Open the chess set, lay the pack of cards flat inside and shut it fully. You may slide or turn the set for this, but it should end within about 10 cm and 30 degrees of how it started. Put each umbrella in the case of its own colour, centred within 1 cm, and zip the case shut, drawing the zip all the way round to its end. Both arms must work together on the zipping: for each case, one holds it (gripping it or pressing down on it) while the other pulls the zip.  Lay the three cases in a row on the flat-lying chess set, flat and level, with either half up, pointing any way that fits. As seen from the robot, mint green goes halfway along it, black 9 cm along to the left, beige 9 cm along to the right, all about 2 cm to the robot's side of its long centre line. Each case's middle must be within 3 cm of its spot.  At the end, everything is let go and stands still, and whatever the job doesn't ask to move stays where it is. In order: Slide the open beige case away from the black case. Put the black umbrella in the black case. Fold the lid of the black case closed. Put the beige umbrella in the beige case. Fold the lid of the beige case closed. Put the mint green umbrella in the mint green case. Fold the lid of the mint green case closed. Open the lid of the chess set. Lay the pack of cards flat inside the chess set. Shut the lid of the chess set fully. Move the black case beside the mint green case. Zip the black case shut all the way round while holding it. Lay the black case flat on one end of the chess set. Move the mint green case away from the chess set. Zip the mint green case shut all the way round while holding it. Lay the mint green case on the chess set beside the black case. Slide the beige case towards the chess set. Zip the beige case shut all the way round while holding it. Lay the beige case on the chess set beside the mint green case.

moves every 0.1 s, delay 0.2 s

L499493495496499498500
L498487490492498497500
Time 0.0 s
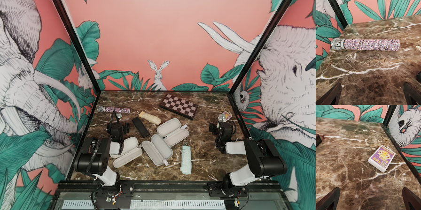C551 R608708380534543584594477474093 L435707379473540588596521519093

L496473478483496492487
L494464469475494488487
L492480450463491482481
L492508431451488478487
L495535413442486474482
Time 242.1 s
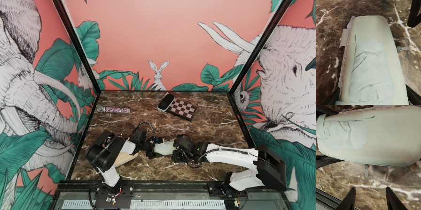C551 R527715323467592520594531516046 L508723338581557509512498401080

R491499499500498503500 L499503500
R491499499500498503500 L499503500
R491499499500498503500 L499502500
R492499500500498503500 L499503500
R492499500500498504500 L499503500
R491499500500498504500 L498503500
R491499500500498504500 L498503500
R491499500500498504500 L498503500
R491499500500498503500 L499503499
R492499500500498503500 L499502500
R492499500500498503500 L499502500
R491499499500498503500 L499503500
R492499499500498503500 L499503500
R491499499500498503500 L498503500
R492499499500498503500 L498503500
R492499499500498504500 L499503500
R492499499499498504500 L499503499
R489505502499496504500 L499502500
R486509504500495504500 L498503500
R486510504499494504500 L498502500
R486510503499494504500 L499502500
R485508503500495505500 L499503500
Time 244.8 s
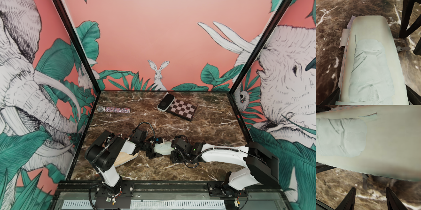C551 R524721325467592520594530518046 L508723338581558509512498401080

R487506501499496504500 L499502499
R489503500499496504500 L499502500
R489499500500496505500 L499502500
R489499499500496505500 L499502500
R490499499499496504500 L499502500
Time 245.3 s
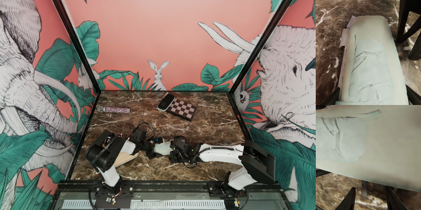C551 R524723325467592520594530518046 L508723338581558509512498401080

R491499499499496504500 L498503500
R491499499499496504500 L498503500
R490499498499496504500 L498502500
R491499498499496504500 L499502500
R491499498499496504500 L499502500
R491499499499496504500 L499502500
R491499499499496504500 L499502500
R491499499499496504500 L499502500
R490499498499496504500 L498502500
R490499498499496504500 L498502500
R492499499500496503500 L499502500
R493499499500497503500 L499502500
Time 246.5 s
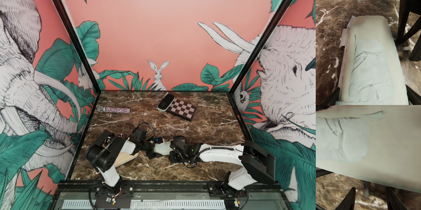C551 R523723325466592519593531518046 L508723338581558509512498401080

R493500499500497503500 L499503500
R494500500499497503500 L498502500
R494500500499498503500 L499502500
R494500499499497502500 L499502500
R494500499500498502500 L499502500
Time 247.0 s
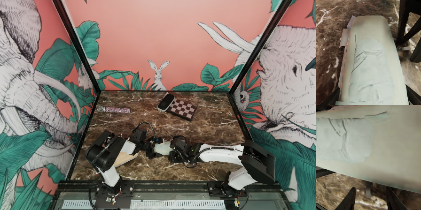C551 R522723325465592519593532519046 L508723338581558509512498401080

R494500499500498502500 L498502500
R495500499500498502500 L498502500
R495500500 L499503500
R495500500 L499503500
R495500500500498502460 L499502500
R495500500500498502460 L498502500
R495500500500498502476 L499502500
R496500500500498502495 L499502500
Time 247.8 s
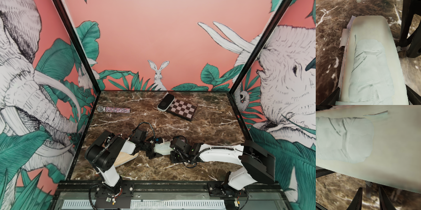C551 R522723325465592519593532519006 L508723338581558509512498401080

R496500500 L499503500
R496500500 L498502500
R496500500 L498503500
R496500499 L499503499
R496500499 L499503499
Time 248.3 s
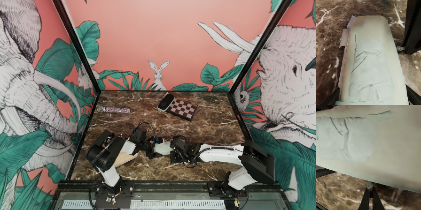C551 R522723325465591519593532520005 L508723338581558509513498401080

R496500499 L499503499
R496500500 L498503500
R496500500 L498503500
R496500500 L499503499
R497500500 L499503499
R497500500 L499503499
R497500500 L498503499
R497500500 L499503499
R497500500 L498503499
R497500500 L499503499
R498500500 L498503499
L499503499
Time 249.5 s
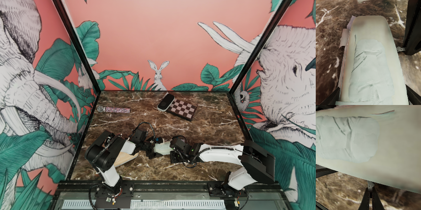C551 R522723325463591519592533521004 L508723338581558509513498401080

L498503499
R507499497499496500505 L499502499
R516498494499491500500 L499503499
R525498493499487500500 L499503499
R533498492499485499500 L498503500
R535499492499483498500 L498503500
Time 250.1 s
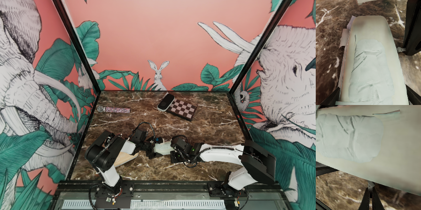C551 R524723325459590516589535528004 L509723338581558509513498401080

R534499493499482497500 L498503499
R529498493499477496500 L498503498
R526498493499473496500 L498503498
R523498493499470497500 L498503498
R522498494499469497500 L498502498
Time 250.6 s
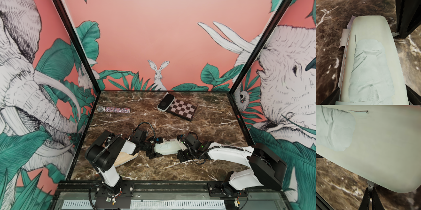C551 R532723326456590509582536544004 L509723338581558509513498401080

R520498495499468497500 L498503498
R518498496499467497500 L499502498
R518498498499467497500 L499502499
R519498501500468497500 L499502499
R519498505500469497500 L499502499
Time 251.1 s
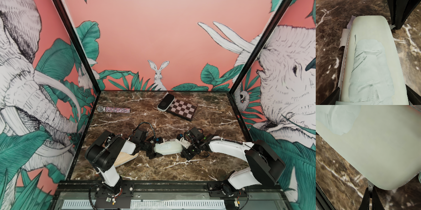C551 R538723327456589493562536569004 L509723338581558509513498401080

R520497508500470497500 L499502499
R519497511500470497500 L499502499
R518497514501470497500 L499502499
R515497516501470497500 L499502498
R512497516501470498500 L499502498
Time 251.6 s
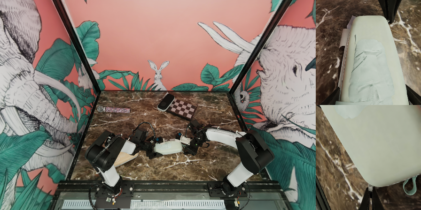C551 R543723332461589477534537586004 L509723339581558510514498401080

R509496518501474498500 L499502498
R506496520502479498500 L499502497
R503496519502485499500 L499502497
R501496518501489499500 L499502497
R499495517501486499500 L499502497
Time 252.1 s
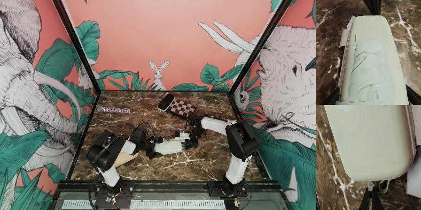C551 R545723340469590468510537593004 L509723339581558510514499401080

R497495516501482499500 L499502497
R496495514501479499500 L499502497
R495495511500477499500 L499502497
R493495508500476499500 L499501497
R492495505499475499500 L499502497
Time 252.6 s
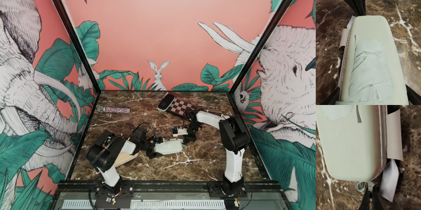C551 R543723348475590464493535593004 L509723339581558510513499401080

R492495502499475499500 L499502497
R493494500498476498500 L499502497
R493494499498477498500 L499502497
R493494498497480498500 L499502497
R491495497497485499500 L500502496
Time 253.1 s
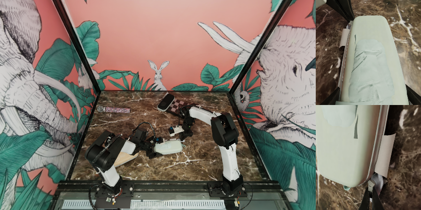C551 R540723352487591460466534588004 L509723339581558511514499401080

R490495497498490499500 L500502496
R488495497498494500500 L500502496
R485495497498497501500 L500502496
R483495498 L500502496
R482495498 L500502496
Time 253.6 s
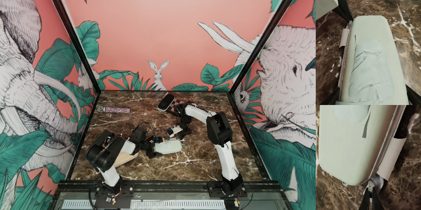C551 R539723353493590458458536583004 L508723339581558511515499401080

R483495497 L500502495
R483495496 L500502495
R484495496499500503500 L500502495500503501490
R484495496499500503500 L501502495500503501490
R484495496499500503500 L501502495500503501490
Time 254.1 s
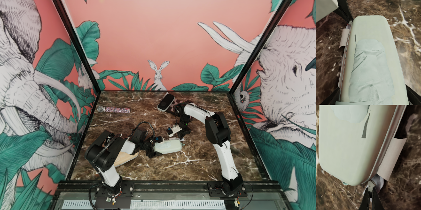C551 R539723354495590457458537583004 L508723340581558512516499401080

R484495496499500503500 L501502495500503501490
R484495496499500503500 L501502495500503501490
R484495496499500503500 L501502494500503501490
R489497497499500504514 L501501495500503501490
R495499499499500504513 L501502495500503501490
R496498498499500503520 L501502495500503501490
R500497493497500501512 L501502494500503501490
R502496489495500500506 L501501494500503501490
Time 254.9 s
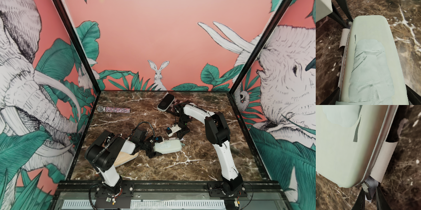C551 R537724356492592461456532584024 L508723340581558512515499401080

R502496490495500500500 L501502495
R502496490495500500500 L501501495
R502496490496500500500 L501501495
R502486492495500500500 L501502494
R503476494495500500500 L501502494
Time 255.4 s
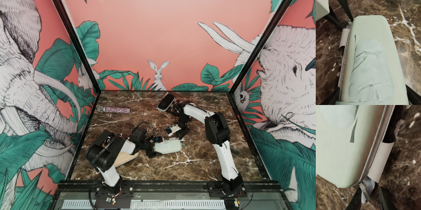C551 R537724356492591460457533584027 L508723340581558512515499401080

R505462496496500500500 L501501495
R509450495494499499500 L501501495
R523449490494500498525 L501501494
R534451486494501498525 L501502494
R547458480494501498540 L500502495
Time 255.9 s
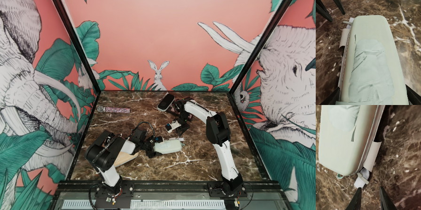C551 R536715361489593465455527585039 L508723340581558512515499401080

R552457480497500499529 L501502494
R550457480498506497528 L501492494
R544459481498512496514 L501483494499503499490
R537462481501524496507 L501462494499503498490
R533463479504536496500 L502443495500503496490
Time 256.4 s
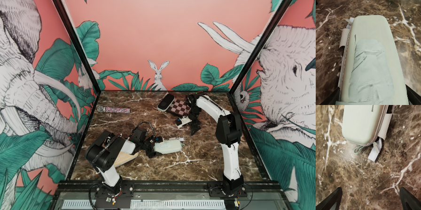C551 R552705361485593467462525589093 L508722340580559512516499401080

R534464481508545498500 L505426496501504492490
R533464488512549500500 L512411501504505487490
R535468491513552503500 L518407511506503486490
R536474492513552506500 L520409517505501487490
R535479491513552508500 L525418534504495491490
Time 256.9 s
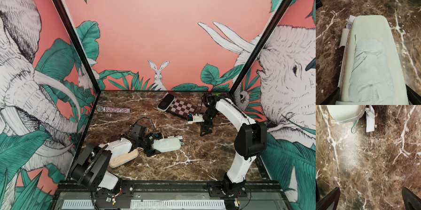C551 R567694357476597490511513599093 L505706339576564512519496402080

R534480491514552510500 L529425548505490493490
R533482492516551512500 L534439563506484494490
R533483492517551513500 L537453570506481495490
R530485493516547513500 L538462576507478494490
R527486495516543514500 L539461581509475492490
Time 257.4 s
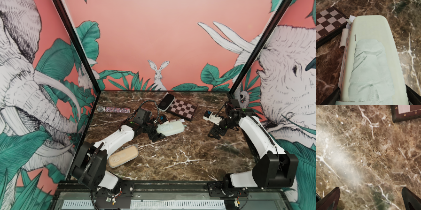C551 R585689353475592530574498568093 L513692361566570527541497409080

R519489498512532511500 L541455585513474488490
R512491499509523509500 L544449589516473485490
R504492501505513507500 L545454588519473482490
R500494500503507505500 L544460585520474480490
R499495499502504503500 L539466571519478480490
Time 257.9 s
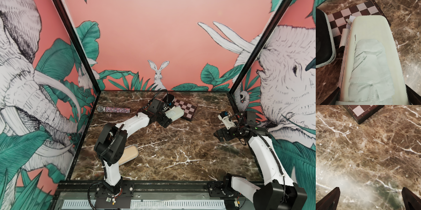C551 R593687353480585549592498540093 L521697387548574547568502427080

R498495498502503503500 L535466560519483480490
R498496496501502502500 L531455545519489481490
R498496496 L530444536519494481490
R498496496 L527435529519498481490
R498496496 L526434526519501482490
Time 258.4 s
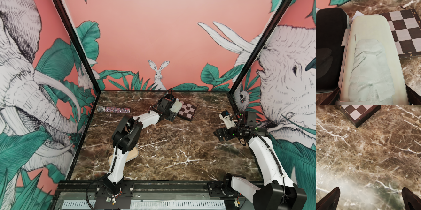C551 R593687353481584550593499537093 L525709402536572560584504445080

R498496496 L525436522518502483490
R498496496 L524438521517503484490
R498496496 L524439520517503484490
R498498496 L524439520517503484490
R498500497 L524439520517503484490
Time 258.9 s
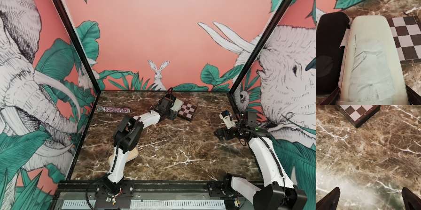C551 R593686353481583552593499536093 L526707403536570562585503447080

R498501497 L524439520517503484490
R498502497 L524439520517503484490
R499502497 L523441520517503485490
R499501497 L522445518516503486490
R499501497 L518454514514503488490
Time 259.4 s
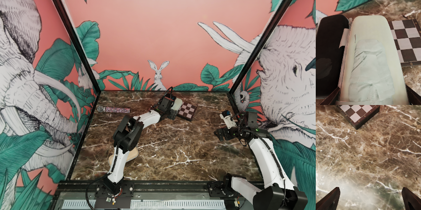C551 R593685353481583552593499536093 L527704405538567564585502448080

R498501497 L513465507510503491490
R499501497 L511472504508503492490
R499501497 L511473503507503493490
R499501497 L511473503507503493490
R498501497 L510473504507503493490
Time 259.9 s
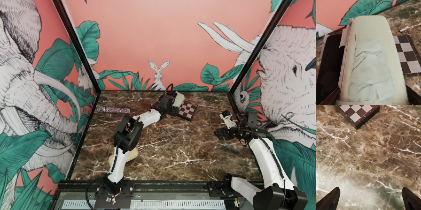C551 R593685353481583552593499536093 L529699407541562567585501448080

R498501497 L510473504508503493490
R499501497 L510473504508503493490
R499501497 L510473504507503493490
R499501497 L510473504507503493490
R498501497 L510473504508503493490
R499501497 L510473504508503493490
R499501497 L510473504508503493490
R499501497 L510473504508503493490
R498501497 L513484503507503494490
R498501497 L514495503505503495490
R499501497 L514512502503503497490
R499501497 L514528501500503498490
R499501497 L511536501499503499490
R499501498 L508540500
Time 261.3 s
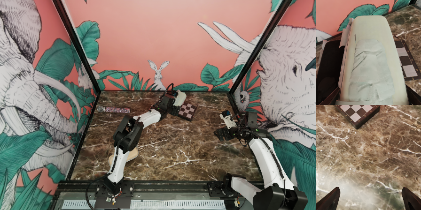C551 R593685353481583552593499536093 L532699408544557569584500446080

R499501497 L505537499
R499501497 L504532499
R499501498 L504531499
R499501498 L503532499
R499501498 L503534498
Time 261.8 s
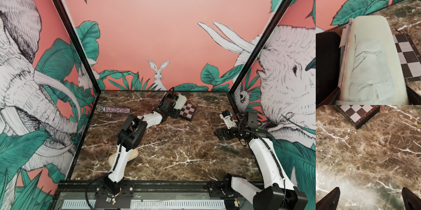C551 R593685353481583552593499536093 L533707409545559567584500445080

R499501497 L502533498
R499501498 L502526498
R499501498 L502520498
R499501498 L502514498
R499501498 L502513498
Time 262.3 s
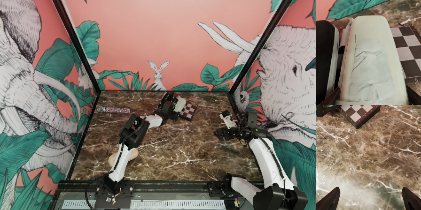C551 R593686353480583552593500536093 L534714409545559567584499445080

R499501498 L501514497500501500514
R499501498 L501515497500501500514
L501515497500501500513
L498522494497501502500
L496528491494501504500
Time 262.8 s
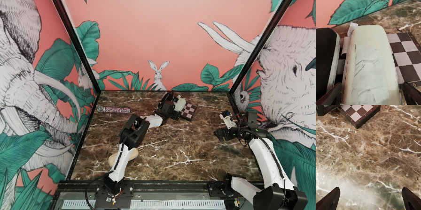C551 R593686353480583552593500536093 L535710410547553570583499445092

L495530489493501505500
L495531489493501505500
L496531488493501505500
L494523486493501505500
L493516483493501505500
L489506479493501505500
L486496475493501505500
L480485469492500506500
